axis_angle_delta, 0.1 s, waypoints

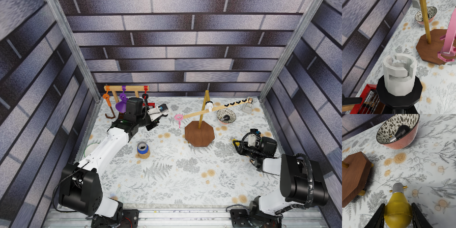R 355 -307 51, 78 35 -52, 11 -90 -43, 38. L 403 113 236, 63 -58 -51, -77 -44 -45, 13. Camera -120 59 893, 63 0 -78, 0 -100 0

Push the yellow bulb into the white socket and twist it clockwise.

right position: -1.0 3.9 5.9; rotation: -0.03 0.16 0.99 11.1; gripper: 0.0
left position: -4.9 1.0 -6.0; rotation: 0.56 -0.56 -0.61 14.5; gripper: 0.0
